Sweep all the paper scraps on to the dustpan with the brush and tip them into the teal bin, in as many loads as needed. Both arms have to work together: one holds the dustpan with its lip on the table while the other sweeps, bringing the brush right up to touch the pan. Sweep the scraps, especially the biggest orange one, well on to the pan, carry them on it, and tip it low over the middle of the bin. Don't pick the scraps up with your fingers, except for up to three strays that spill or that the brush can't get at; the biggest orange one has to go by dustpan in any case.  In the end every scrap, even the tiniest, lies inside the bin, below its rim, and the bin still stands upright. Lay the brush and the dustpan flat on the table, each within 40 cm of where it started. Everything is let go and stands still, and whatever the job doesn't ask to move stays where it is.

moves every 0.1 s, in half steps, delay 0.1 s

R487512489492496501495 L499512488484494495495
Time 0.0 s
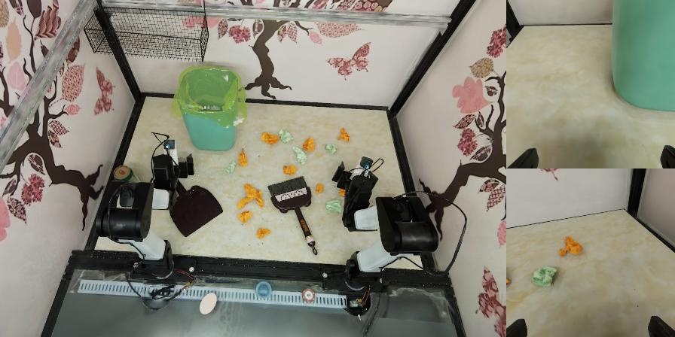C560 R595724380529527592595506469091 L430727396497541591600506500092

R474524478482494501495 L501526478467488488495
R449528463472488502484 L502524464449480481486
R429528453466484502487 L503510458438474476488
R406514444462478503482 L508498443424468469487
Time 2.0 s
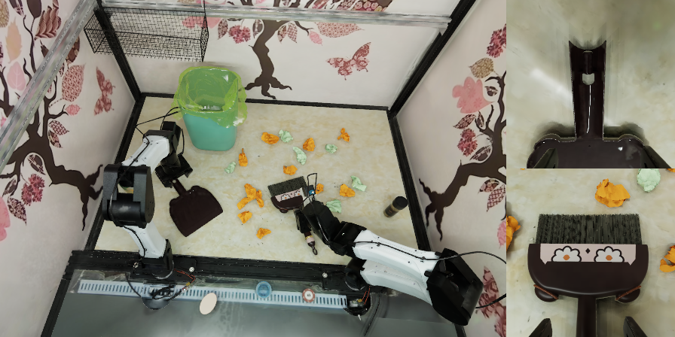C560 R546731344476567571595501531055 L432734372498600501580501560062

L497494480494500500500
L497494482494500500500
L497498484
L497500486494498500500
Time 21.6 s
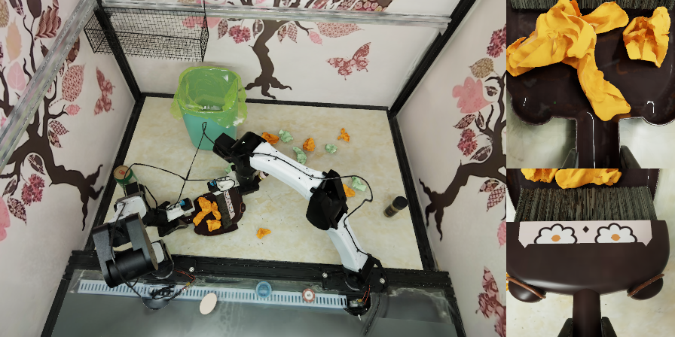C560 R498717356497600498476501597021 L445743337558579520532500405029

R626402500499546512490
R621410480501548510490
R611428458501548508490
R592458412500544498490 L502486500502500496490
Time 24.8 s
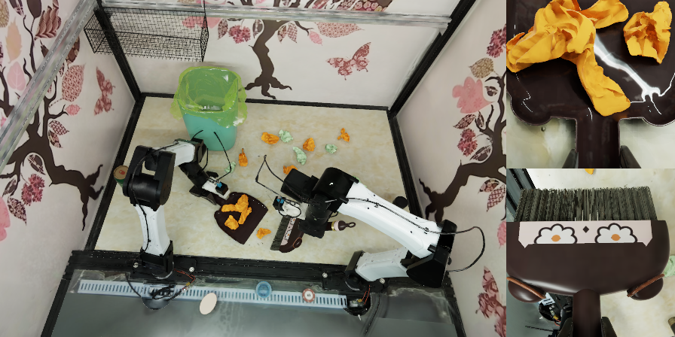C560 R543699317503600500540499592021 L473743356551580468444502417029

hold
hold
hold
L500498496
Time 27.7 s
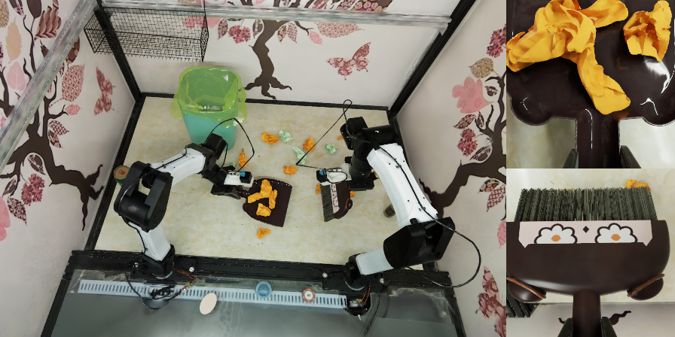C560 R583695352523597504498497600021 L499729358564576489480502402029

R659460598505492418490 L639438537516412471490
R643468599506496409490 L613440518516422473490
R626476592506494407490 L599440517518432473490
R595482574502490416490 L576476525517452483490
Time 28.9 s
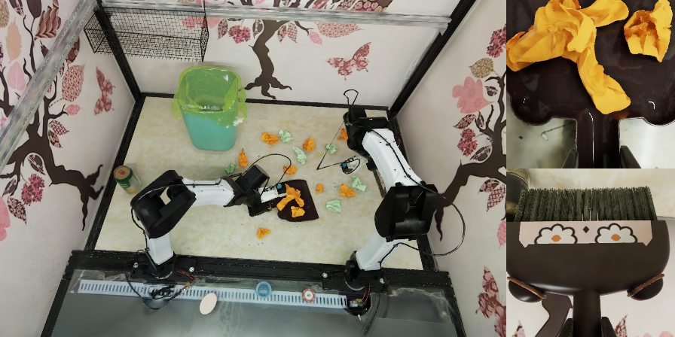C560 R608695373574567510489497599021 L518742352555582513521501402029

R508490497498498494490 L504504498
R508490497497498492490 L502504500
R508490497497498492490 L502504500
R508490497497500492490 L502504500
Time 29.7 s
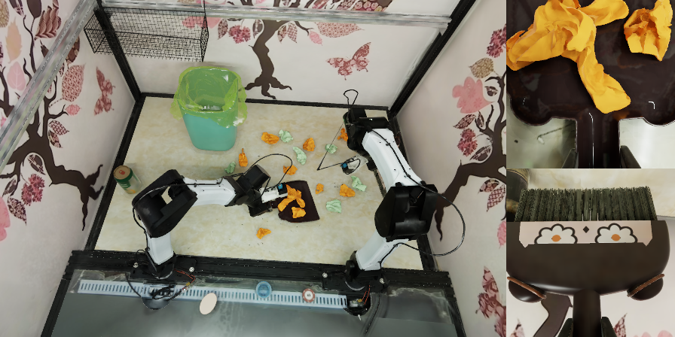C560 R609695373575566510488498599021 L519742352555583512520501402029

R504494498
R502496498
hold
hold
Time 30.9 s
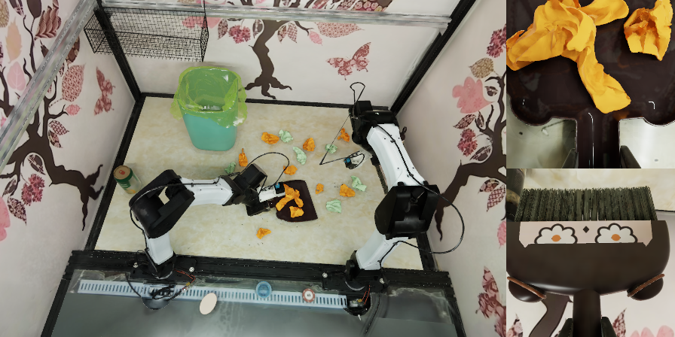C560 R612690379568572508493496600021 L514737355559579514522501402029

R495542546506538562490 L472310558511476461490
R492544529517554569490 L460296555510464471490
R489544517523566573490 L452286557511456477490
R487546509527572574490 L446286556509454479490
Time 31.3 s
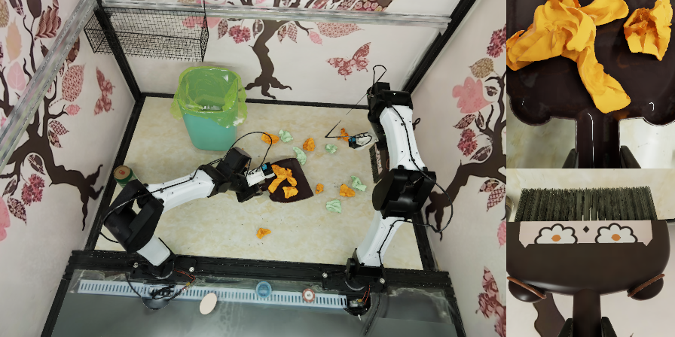C560 R616692384548588502520486597021 L506712363561574527537504407029

R483546509529574574490 L437294552507452482490
R480542505531574576490 L433302547507454482490
R478532505535576574490 L435304540507454482490
R479528513537578572490 L445322540507460482490
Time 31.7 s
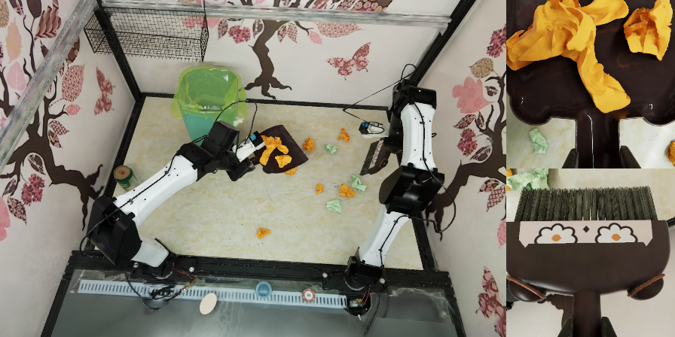C560 R620696382521598503559485580021 L497687371555573541555505417029

R477524520539580572490 L455340541507464482490
R476514528538584566490 L466370536509470481490
R474504534540588561490 L474396532509476481490
R455500547532592552490 L482414525509482481490
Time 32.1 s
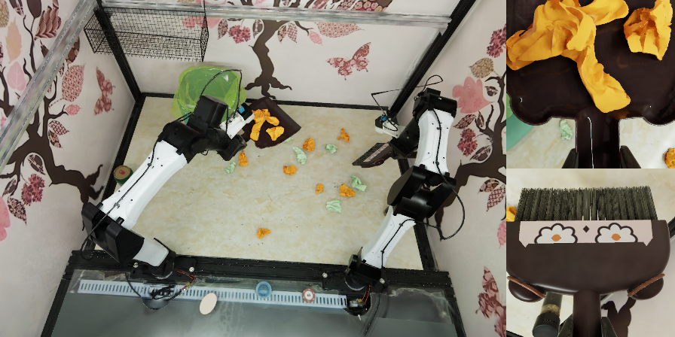C560 R621699380502599510585493552021 L492673376551572548565505424029

R438500556523594545490 L487412523513484479490
R429502579514598529490 L496450504505494488490
R420506596505602518490 L503488484496502496490
R412506630513604513490 L503494486
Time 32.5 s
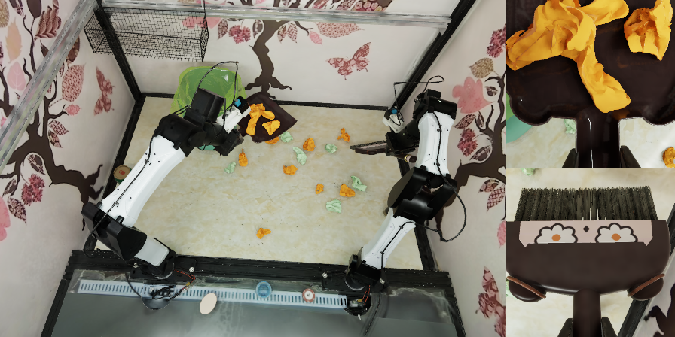C560 R612698388500599516600500505021 L489673375547576545567503426029

R416514654521606513490 L506480496503500492490
R416528658533600510490 L506464506509500487490
R419530662544594505490 L509458509513498485490
R425536641546580501490 L509456511513498483490
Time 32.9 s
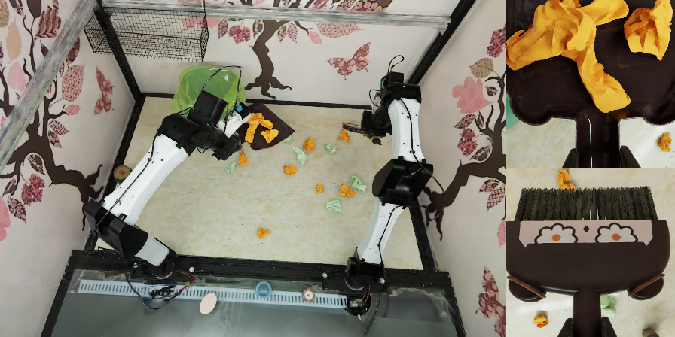C560 R599702404508597523595499468021 L489675373545579542566503425029

R433536631546570499490 L511454513515498483490
R447530610540556499490 L511454513515498483490
R458530593534544500490 L511456511515500483490
R478530558520530497490 L509460509513500485490
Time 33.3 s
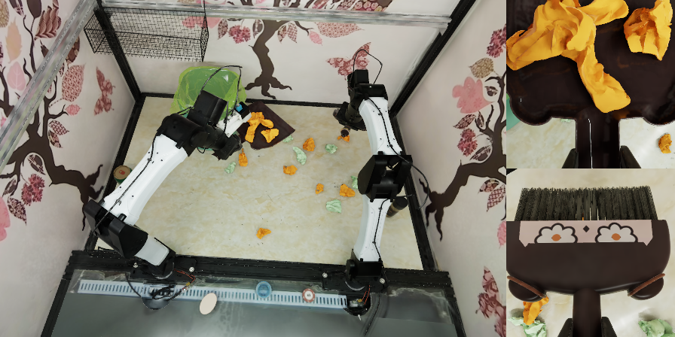C560 R588707416521592532583500445021 L490673374547576544566503425029

R494526528508520495490 L506470506509500489490
R499518520506514498490 L504486504504498494490
R499516522504508500490 L500496504
R496516524506506504490
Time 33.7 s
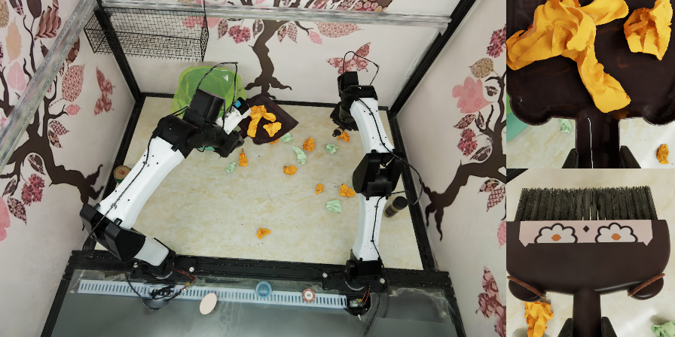C560 R588709417527591531579497439021 L491669374551572547566502425029

R492514527506504504490
R490514525506502506490
R490514525506502506490
R489514523506502506490
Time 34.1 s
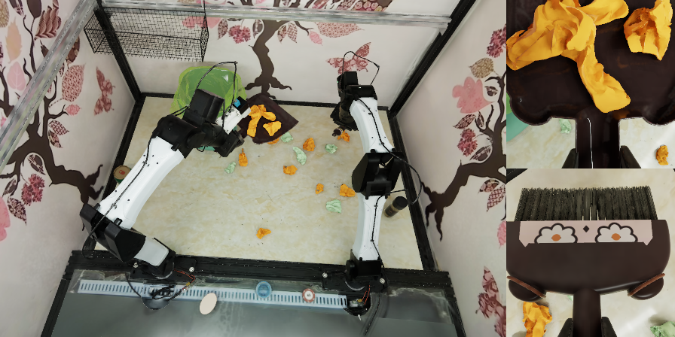C560 R588710417528591530578497438021 L491669375551572547566502425029

R489506519506500506490
R491498515506500506490
R491494511506498504490
R494496506
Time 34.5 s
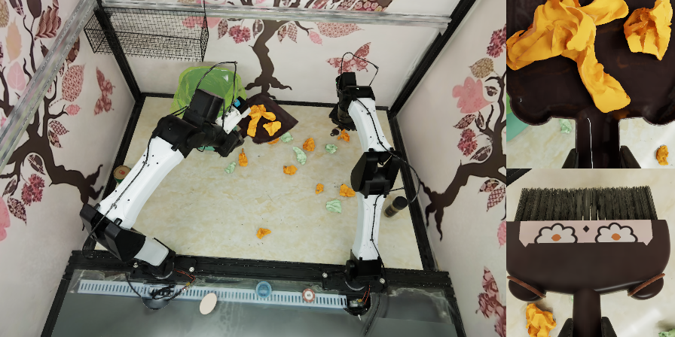C560 R587711420527591533578499437021 L491669375551572547566502425029

R496500500
R498502496
R500502494
R501502492 L500504500
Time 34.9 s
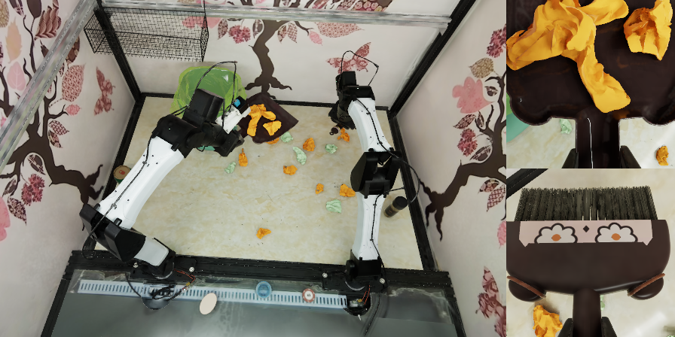C560 R587711421526590534578501437021 L491669375551572547566502425029

R502500494 L500504500
R502498494 L500504500
R502494498 L500504500
R500492498 L500504500
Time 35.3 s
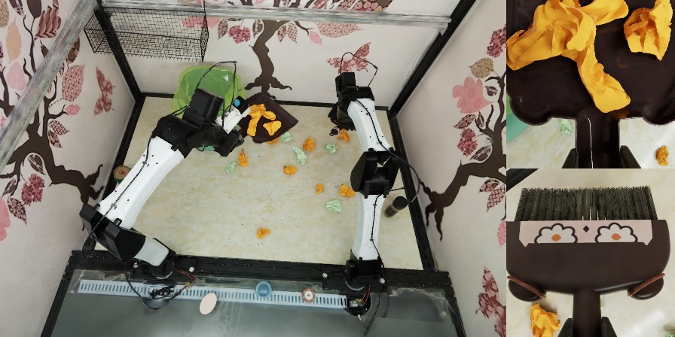C560 R587712420526591532578500437021 L491669375551572547566502425029

R502488500 L500504500
R500490500 L500504500
R500490500
R500490500
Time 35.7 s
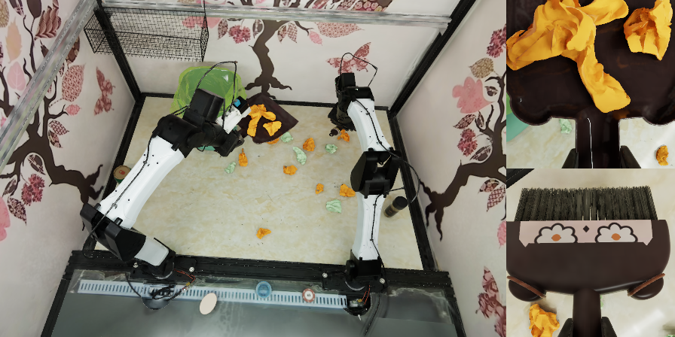C560 R587712420526591532578500437021 L491669375551572547566502425029

R500490500
R500490500
R498504500500508500490 L491502515500492502490
R496516500498514502490 L480504527500484502490
R490546503494524502490 L461506553498470504490
R488580505488532503490 L447506570496458502490
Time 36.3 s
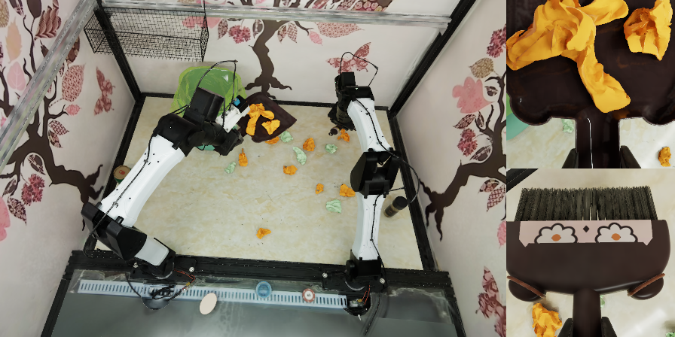C560 R586710420526591533576502435021 L488670378547573549570503429029

R484604507484532503490 L430508593496446502490
R486618505480530501490 L417512602494438504490
R475588484482520501490 L420514598490438501490
R462546468488514501490 L430514589488440495490
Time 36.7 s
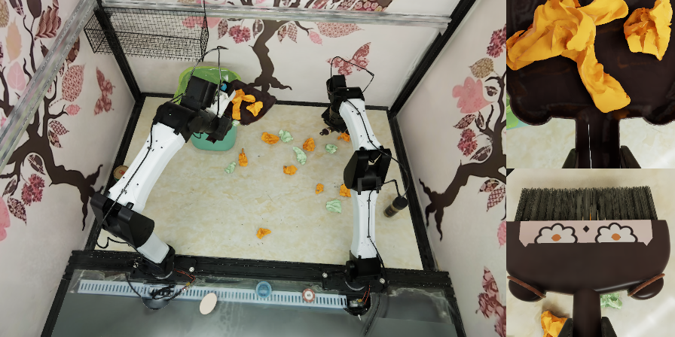C560 R581721422526593526568501427021 L477672394530575559587502452029

R444514446485508509490 L466508560478450477490
R431490432479506517490 L496502536471456460490
R429470427478506524490 L521492519466460446490
R430466418474506528490 L533488510464462438490
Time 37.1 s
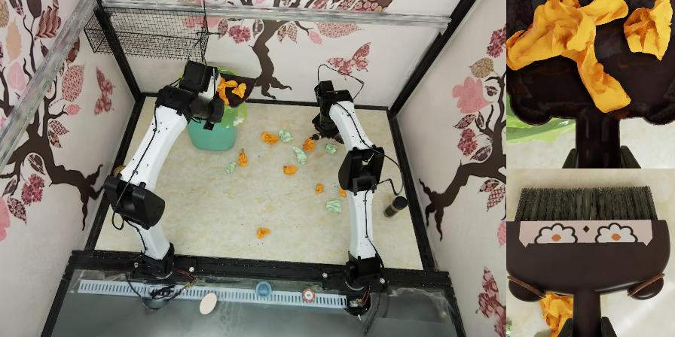C560 R570721414520596518567500426021 L473671405528577557596482477029

R432480408470506526490 L535486510464460434490
R429492400466508524490 L531486514464458434490
R425494397465508522490 L527486520466456436490
R423498395465506522490 L524482526466454436490
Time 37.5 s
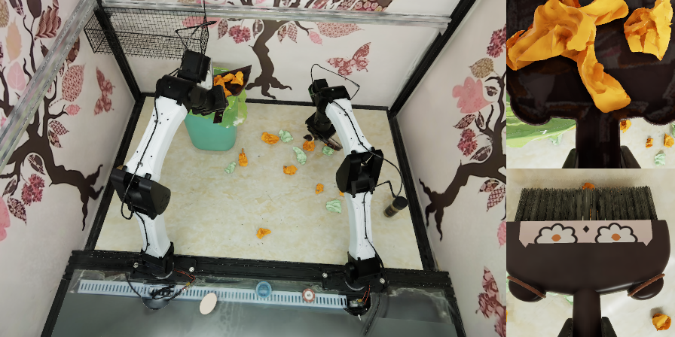C560 R558716403508599509567501426021 L476669409539575554588452502029

R423498395465506520490 L520480533470456436490
R423496397465508522490 L517476539472456436490
R424496405467508522490 L511474541472456436490
R426498409469506520490 L507468546474456436490
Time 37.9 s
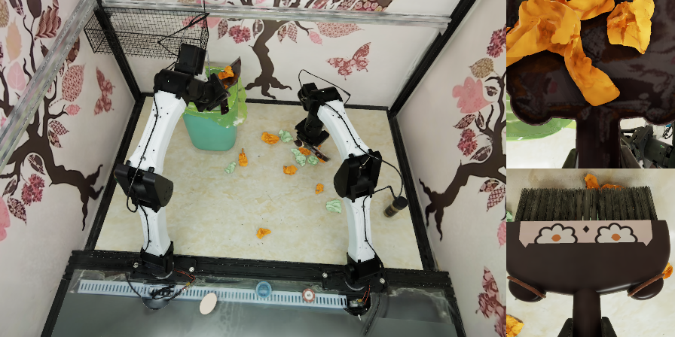C560 R548713393499600500567501426021 L476667413546571554570434527029

R443500424473506516490 L503466542476458435490
R458504437477504512490 L497464538476460437490
R487504455484504499490 L494470524478468445490
R510506467491502487490 L491476515481476453490
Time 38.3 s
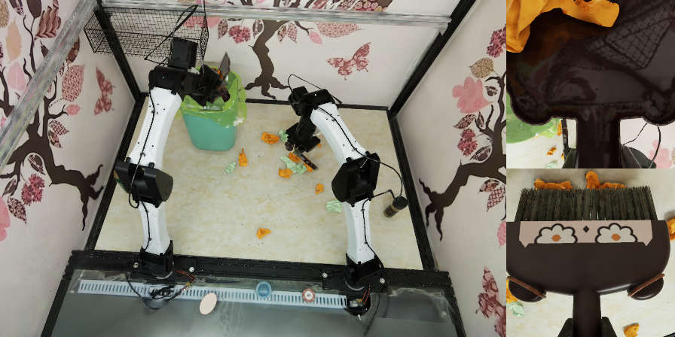C560 R539711386492600495567502426021 L474664418552564557539423551029

R524492472500494476490 L492486507488484467490
R534480476508488465490 L496492498493492478490
R527464484518472463490 L499492492497498488490
R521456491526460462490 L501480490506502494490
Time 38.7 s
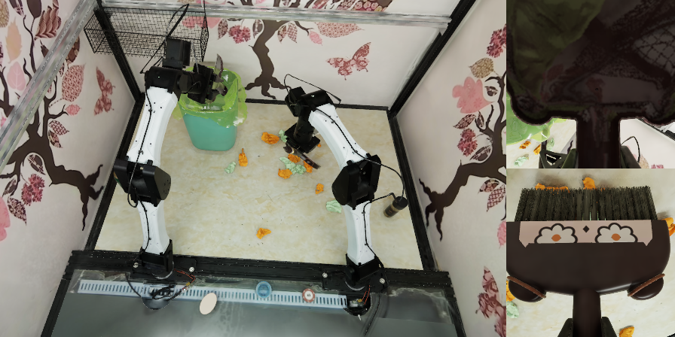C560 R540705385503600505573501432021 L472666420554563556528424558029

R498470506522438470490 L505478484513510507490
R480488523517422479490 L506480476517514521490
R473512542507410489490 L512478465526526536490
R474526554502402496490 L513476455533536550490
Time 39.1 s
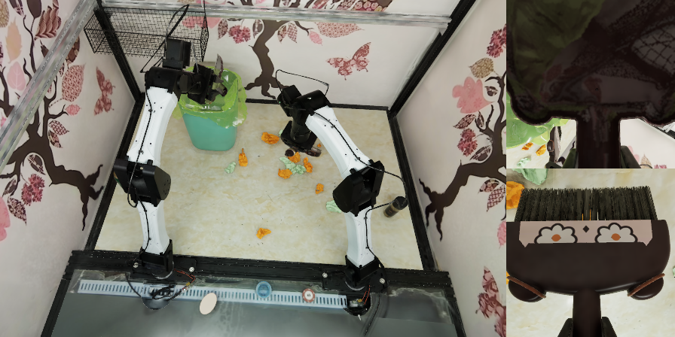C560 R537699386506598518591502458021 L472667420552564556535424555029

R478538566502396498490 L518486441538550566490
R479546570502392500490 L513502431541560577490
R481548579508392501490 L502510412544564585490
R476540590518392505490 L493512396546568591490
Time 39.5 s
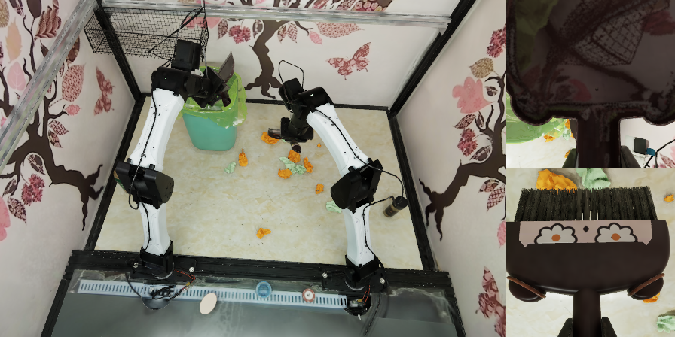C560 R535700395495597523600504506021 L477666413545570555569433528029

R466544598527396508490 L486512385550570589490
R459548605533400512490 L484504385556574582490
R457558603531414516490 L466508386556576562490
R456566597527426516490 L453508393559580544490
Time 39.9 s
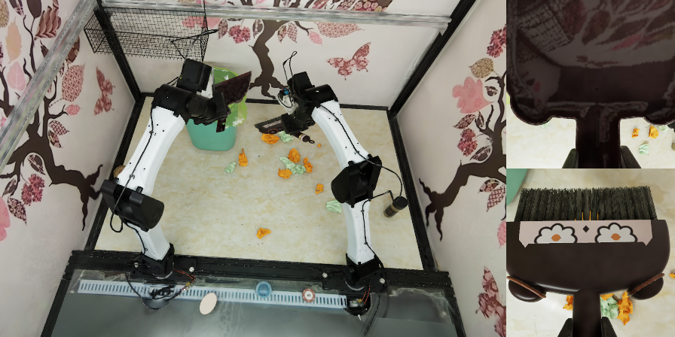C560 R533702409479593531586503551021 L477669392538576554592464486029

R471586576515440513490 L432514388558584526490
R486602557505450508490 L424518383559588514490
R500612532492460503490 L423524371559592508490
R511614519486466499490 L430530358556596504490
